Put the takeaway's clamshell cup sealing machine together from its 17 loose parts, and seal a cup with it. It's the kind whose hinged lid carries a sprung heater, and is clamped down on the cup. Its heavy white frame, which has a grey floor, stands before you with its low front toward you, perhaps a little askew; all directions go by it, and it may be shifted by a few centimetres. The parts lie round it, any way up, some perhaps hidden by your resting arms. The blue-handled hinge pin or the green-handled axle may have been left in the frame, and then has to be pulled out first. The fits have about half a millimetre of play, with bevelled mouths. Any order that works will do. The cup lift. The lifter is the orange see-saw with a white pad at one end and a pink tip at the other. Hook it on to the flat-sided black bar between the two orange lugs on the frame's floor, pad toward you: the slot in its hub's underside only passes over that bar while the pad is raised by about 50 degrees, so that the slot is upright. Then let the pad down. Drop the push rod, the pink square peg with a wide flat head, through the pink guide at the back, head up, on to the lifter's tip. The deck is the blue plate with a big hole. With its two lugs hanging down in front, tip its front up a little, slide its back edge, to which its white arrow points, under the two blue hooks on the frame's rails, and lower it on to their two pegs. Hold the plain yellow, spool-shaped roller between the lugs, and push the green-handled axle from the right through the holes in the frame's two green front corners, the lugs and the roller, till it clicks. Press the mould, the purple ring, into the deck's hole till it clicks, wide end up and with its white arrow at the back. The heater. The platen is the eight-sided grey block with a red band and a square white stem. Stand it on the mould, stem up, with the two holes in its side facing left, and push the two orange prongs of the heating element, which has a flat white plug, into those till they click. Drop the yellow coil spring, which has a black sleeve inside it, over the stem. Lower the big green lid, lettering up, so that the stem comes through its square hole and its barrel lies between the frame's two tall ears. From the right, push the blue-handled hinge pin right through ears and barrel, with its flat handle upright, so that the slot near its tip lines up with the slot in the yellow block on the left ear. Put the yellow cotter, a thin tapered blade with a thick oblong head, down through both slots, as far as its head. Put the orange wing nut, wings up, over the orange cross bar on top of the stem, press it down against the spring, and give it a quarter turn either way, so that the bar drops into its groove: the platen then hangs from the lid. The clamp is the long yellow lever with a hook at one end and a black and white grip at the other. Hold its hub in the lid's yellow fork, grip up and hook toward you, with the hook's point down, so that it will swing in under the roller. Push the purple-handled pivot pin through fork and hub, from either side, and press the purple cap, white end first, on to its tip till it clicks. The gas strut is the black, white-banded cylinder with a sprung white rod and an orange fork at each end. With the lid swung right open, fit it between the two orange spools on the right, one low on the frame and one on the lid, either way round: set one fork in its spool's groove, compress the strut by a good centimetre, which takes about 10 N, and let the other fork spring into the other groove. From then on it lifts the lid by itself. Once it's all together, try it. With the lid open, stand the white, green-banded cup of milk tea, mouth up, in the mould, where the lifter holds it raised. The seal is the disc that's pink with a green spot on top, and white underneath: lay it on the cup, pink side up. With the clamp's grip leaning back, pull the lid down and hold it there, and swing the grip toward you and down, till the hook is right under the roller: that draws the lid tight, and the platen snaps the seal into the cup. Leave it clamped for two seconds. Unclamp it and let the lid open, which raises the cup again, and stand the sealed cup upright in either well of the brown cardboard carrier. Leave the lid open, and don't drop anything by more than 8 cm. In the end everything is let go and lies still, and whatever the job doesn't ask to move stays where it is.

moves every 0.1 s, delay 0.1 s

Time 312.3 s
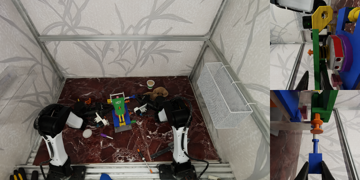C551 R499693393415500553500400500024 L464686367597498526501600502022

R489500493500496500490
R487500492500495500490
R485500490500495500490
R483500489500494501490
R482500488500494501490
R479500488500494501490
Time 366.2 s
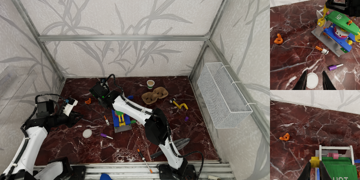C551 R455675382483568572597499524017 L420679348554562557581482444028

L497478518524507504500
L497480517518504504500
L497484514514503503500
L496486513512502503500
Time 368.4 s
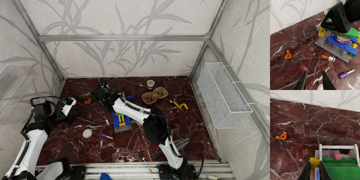C551 R455681382484567572597498523017 L419674353556550566577499436028

R500498499
R500498499
R500498499
R500500499
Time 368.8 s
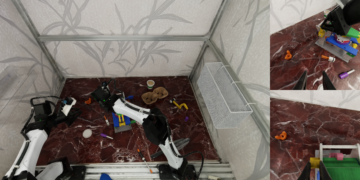C551 R455683382484567572597499523017 L419674353556550566577499436028

R501500499
R501501499
R501501499
R501503499
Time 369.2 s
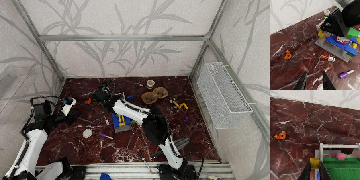C551 R455684382484567572597499523017 L419674353556550566577499436028

R501503499
R500500500500500500490
hold
hold
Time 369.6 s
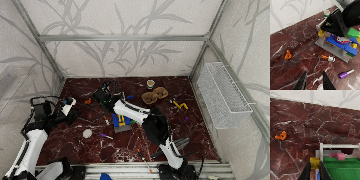C551 R455684382483567573597500523017 L419674353556550566577499436028

hold
R500500500500500500514 L499501503499492500500
R500500500500500500514 L499503505498484500500
R500500500500500500512 L497506510497477500500
L495512514496473499500
R502493492 L489519522495470499540
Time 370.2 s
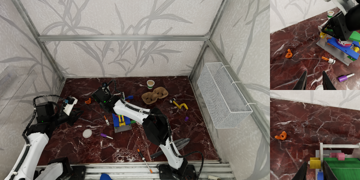C551 R455684382483567573597500523030 L421674353549551570583498444028

R504487485 L486521527495467499540
R507480479 L485522531496466500526
R511471475 L484522533497466500506
R523469474 L483519532499468500500
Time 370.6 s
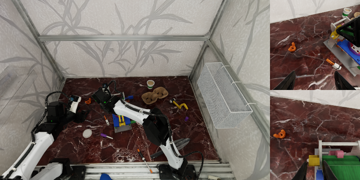C551 R456685380484568572597498523030 L422681359532558575593493465071

R535470478502500502500 L482516530501470500500
R544474482502500503500 L483513527502472500500
R543476486504498504500 L485511526503474501500
R541478491505496506500 L487509525503476501500
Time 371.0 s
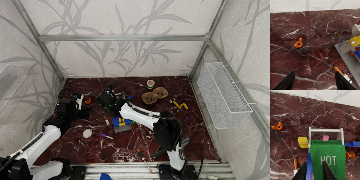C551 R467681372485569571597496524030 L420688366514563576599492488072

R540480492505494506500 L488505526504476501500
R524480495505494506500 L489496523506481500500
R522480495506493507500 L490494524507481500500
R523482494506491507500 L489497524506481500500
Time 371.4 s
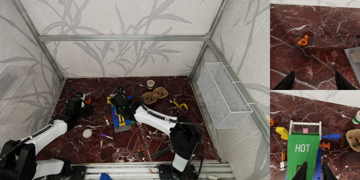C551 R482679370484568572597496525030 L419694371501566575600493505072

R533487490505490506500 L491503525504480501500
R524483495505492506500 L491501519504483501500
R521481495506491506500 L491501518504482501500
R522484494506490506500 L491501519504481501500
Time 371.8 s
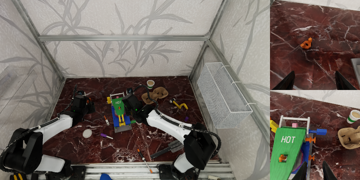C551 R494678368479566572596498529030 L418697377491567574598494518072

R531489490506489505500 L492505523503480501500
R523487493506491505500 L491504516503483501500
R520484493507489506500 L490505514502482502500
R521486492507488505500 L489506513501481502500
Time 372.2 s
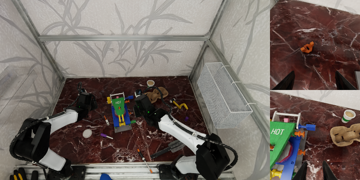C551 R505678366475564572594498534030 L418700383481568571595493531072

R529490489506487505500 L490509516500480503500
R521488492506489504500 L489509508500483503500
R518487491507487505500 L488510505499483503500
R520490490506486504500 L488510505498482504500
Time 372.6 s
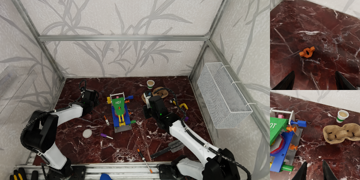C551 R517677364470562573592499539030 L418703388473568568590492544072

R528493487506485504500 L489511509498480504500
R519490489506487504500 L489510504498484504500
R515493485506483503500 L487511500497483504500
R516497483505482503500 L486511499497482505500
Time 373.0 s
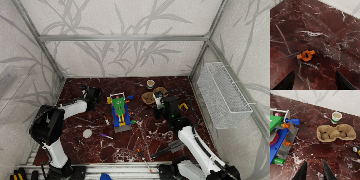C551 R528675363466558574591500542030 L418705393466569563584492554072

R521499482504482503500 L487511502497482505500
R516498482504482503500 L488511499496484505500
R500497484503483503500 L487508493496488506500
R495498484503484503500 L487507493497488506500
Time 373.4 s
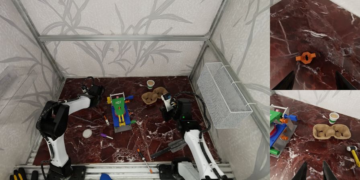C551 R540675361459555573587499550030 L417708396458572556575492566072

R496498485503486503500 L487507493497488507500
R500498485503488503500 L488507495497488507500
R501498486502489503500 L488507493497489507500
R498499487502489503500 L488506492497491507500
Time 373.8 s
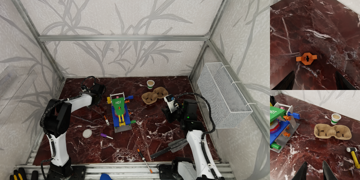C551 R542675359454553571583498556030 L416709397454573551569493572072

R497498487502490503500 L488505492497492507500
R497498489502490503500 L488505493497492507500
R497498489501491503500 L488505493497492507500
R497497490501491504500 L488505493497492507500
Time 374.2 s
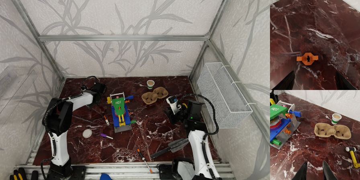C551 R545675357451553569581498559030 L415710397452574548566494575072

R494496492501492504500 L488504492497494508500
R492494494501493504500 L489504492497495508500
R490493495502494503500 L489503491498496508500
R491492495502495503500 L489502492498496508500
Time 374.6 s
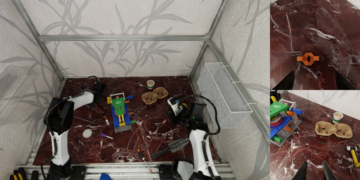C551 R546677356449553568579498561030 L415711397451574546563494577072

R491492496502495503500 L489502492498497508500
R492492496502495503500 L489502492498497508500
R493492496502496503500 L491502493498497507500
R495493498502497502500 L493502494499498505500
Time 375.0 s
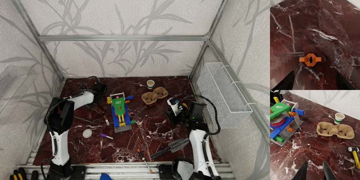C551 R545676355446552566578499563030 L414711397448573544562497579072

R497494499 L496502496499499503500
R499496500 L498501498
L499502498
L500502498
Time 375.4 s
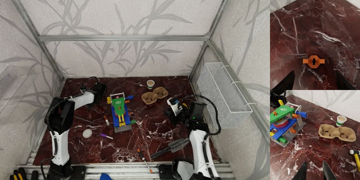C551 R544675355444550566576499565030 L412710396445571543561499580072

L500503498
L501502498
hold
hold
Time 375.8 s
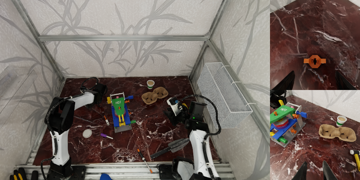C551 R544674355444550566576500565030 L412711395444571543561500579072

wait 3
L495506504
L491512507
L489515510
L490513510
L490511511
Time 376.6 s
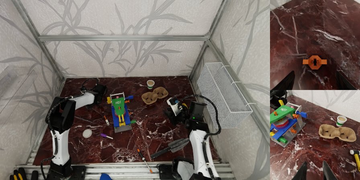C551 R544674355444550566576500565030 L411714396444571542561501579072

L492508511502501499500
L493508511
L493509509
L493509509
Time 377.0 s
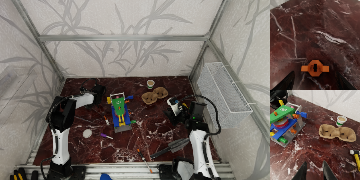C551 R544674355444550566576500565030 L409716398444571543561501580072

L493508509
L493508509
L494507508
L496505507
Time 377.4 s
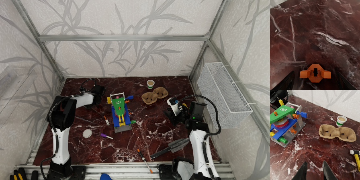C551 R544674355444550566576500565030 L407718399443570543561501580072

L498503506
L499503505
L499503505
L499503504
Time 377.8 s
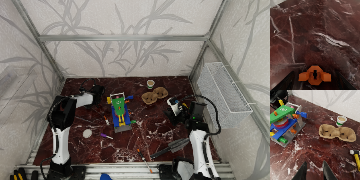C551 R544674355444550566576499565030 L407719399444570543561500579072

L499502503
L500500502
hold
hold
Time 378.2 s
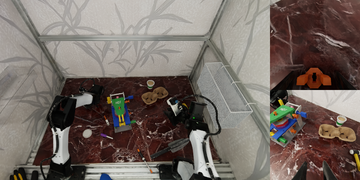C551 R544675355444550566576499565030 L407719400445571543561499579072

L500499501500500500460
L500499501500500500460
L500499501500500500460
L500499500500500500460
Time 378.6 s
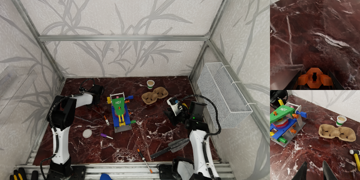C551 R544675355444550566576499565030 L407719400445571543561499579047

L500499501500500500460
L500499500500500500460
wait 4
L500489500
L500479500
L503467493
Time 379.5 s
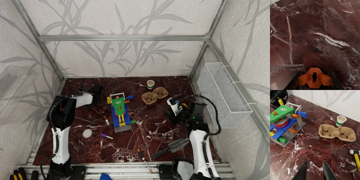C551 R544675355444550566576499565030 L407719400445572543561500579047

L507454487
L518443473503506500490
L529438463504512499490
L541442455503517499490
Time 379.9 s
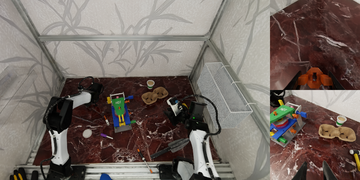C551 R544675355444550566576499565030 L407713397445572542562502579047

L547450454500519500490
L549457458499519500490
L549462458498519501490
L543468462498516501490
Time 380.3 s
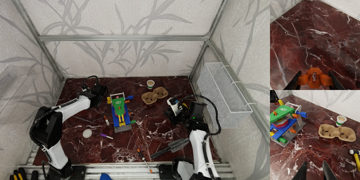C551 R544675355444550566576499565030 L424694384456571555577498564047

L537472467498514501490
L532474471498512501490
L522479480499508500490
L526474483501508499490
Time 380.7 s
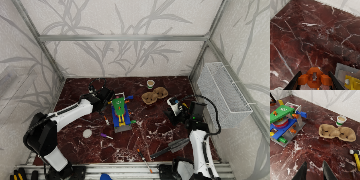C551 R544675355444550566576499565030 L437688376464572559586501551047

L530470484502509498490
L536466482502510498490
L528471485502508498490
L527473485502508498490
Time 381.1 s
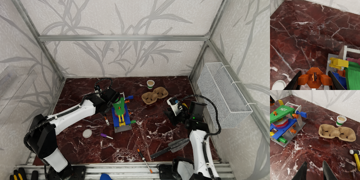C551 R544675355444550566576499565030 L447682372470572562591502542047

L529476485501508498490
L536473484501509498490
L531477487501508498490
L531485488500507499490
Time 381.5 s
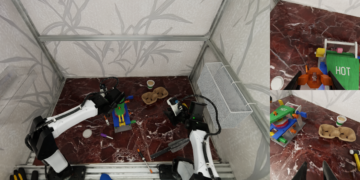C551 R544675355444550566576499565030 L455676369476572565594500534047

L530493489499506501490
L533494490499506500490
L530493490500505500490
L522498492
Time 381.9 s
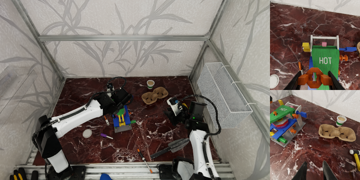C551 R544675355444550566576499565030 L467672367483572567597500525047

L517502494
L514506495
L511504496
L507502497
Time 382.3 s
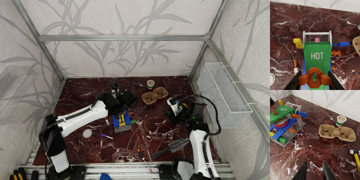C551 R544675355444550566576499565030 L472674366484573566597501523047

L504501498
L503502499502499498490
L503505498
L503508498
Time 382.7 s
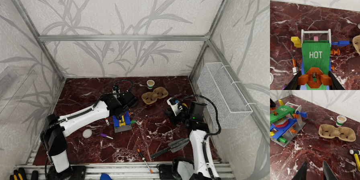C551 R544675355444550566576499565030 L473676366484573566597500523047

L502508498
L503504498
L503502498
L502502498
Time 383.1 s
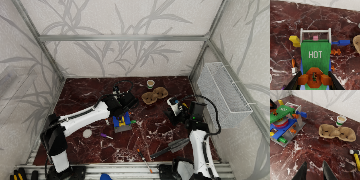C551 R544675355444550566576499565030 L473677366484573566597500524047

L502502497
L502502497
L501501497
L501500498
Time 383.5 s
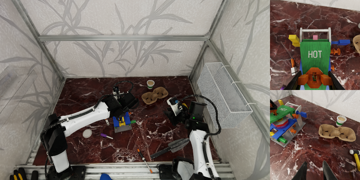C551 R544675355444550566576499565030 L474678365484573566597500524047

hold
L499497501
L499497501
L498497501
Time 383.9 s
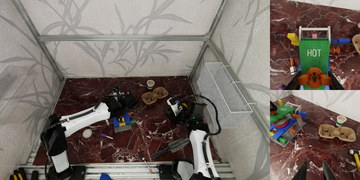C551 R544675355444550566576499565030 L474678365484573566597499524047

L499497501
L499497500
L499498500
L499498500
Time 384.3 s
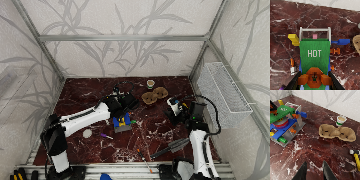C551 R544675355444550566576499565030 L474678365484573567597499524047

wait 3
L500500500
L500502500
L500504500
L500506500
L500507500
L501507501
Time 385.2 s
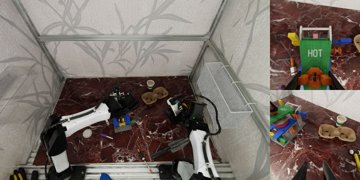C551 R544675355444550566576499565030 L474680365484573567597500524047

L500505500
L500507499
L500508499
L500507499
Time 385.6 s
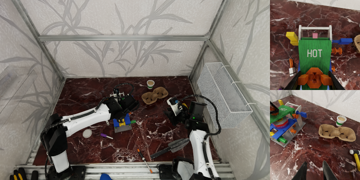C551 R544675355444550566576499565030 L474681365484572567597499524047

L500504499
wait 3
L500506498499500501490
L499511496497501502490
L498516494495501503490
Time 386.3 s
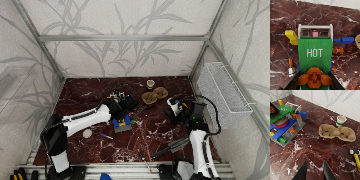C551 R544675355444550566576499565030 L474682365484572568597499524047

L497521492493501504490
L497520492493501504490
L497524491491502504490
L496528490490502505490
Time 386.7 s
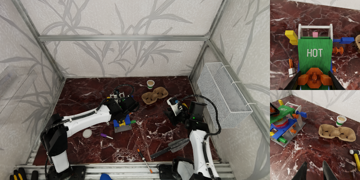C551 R544675355444550566576499565030 L474683365483571568597499524047

L496530489489502505490
L496530489489502505490
L496532488488502505490
L495535487487502506490
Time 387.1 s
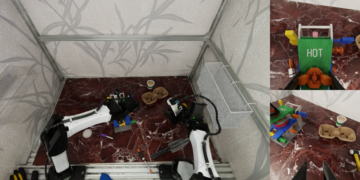C551 R544675355444550566576499565030 L474683365483571569597500524047

L495538486486502506490
L495540485485502507490
L495539485485502507490
L495539485485503507490
L495539485485503507490
L494539485485502507490
L495539485485502507490
L495539485485502507490
L495539485485502507490
L494539485485502507490
L493542484484507508490
L492546482483512508490
L491546482482519509490
L491547481481525509490
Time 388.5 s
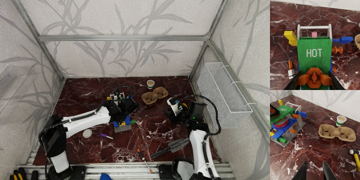C551 R544675355444550566576499565030 L474683365486569571598499521047

L490548480479529510490
L489550479479531512490
L488552479478532513490
L487553478478533514490
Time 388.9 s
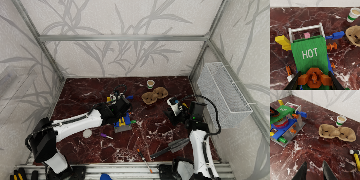C551 R544675355444550566576499565030 L474683365500569572600498502047

L486554477478533514490
L485556476478533514490
L485557476478533514490
L484558475478533514490
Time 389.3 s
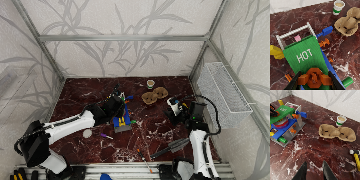C551 R544675355444550566576499565030 L474683365518570569597500475047

L484558474478533513490
L484558474478532513490
L484558474478532512490
L484557474479531512490
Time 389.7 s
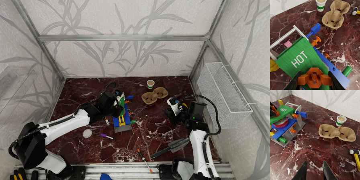C551 R544675355444550566576499565030 L475683365538571559584501445047

L484556474479531512490
L484556475480531512490
L485554476480530511490
L485553477480530511490
